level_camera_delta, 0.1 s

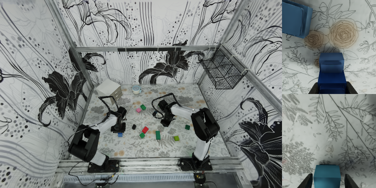R 194 879 410, 0 100 0, 54 0 84, 47. L -170 865 338, -1 100 0, 100 1 3, 30. Camera 906, -1 77 64, 100 1 0

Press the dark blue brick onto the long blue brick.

R503502497499500500501 L503509491496500499470
